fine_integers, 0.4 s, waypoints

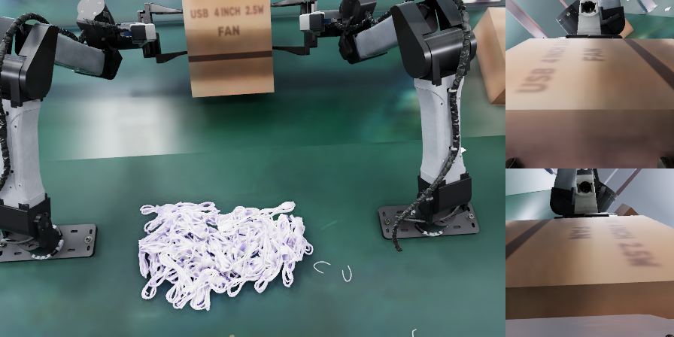R 434 -110 147, -1 100 1, 74 0 67, 88. L 437 104 142, -1 -100 3, -74 -1 -68, 85. Camera -235 -30 809, 43 -1 -90, -6 -100 -2
43370,-11007,14671,-7471,-17186,-17293,8810,43654,10435,14182,7434,-17067,17475,8488

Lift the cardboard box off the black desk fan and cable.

42660,-9365,16071,-9670,-14737,-14772,8722,42577,9093,15582,9605,-14671,14818,8568
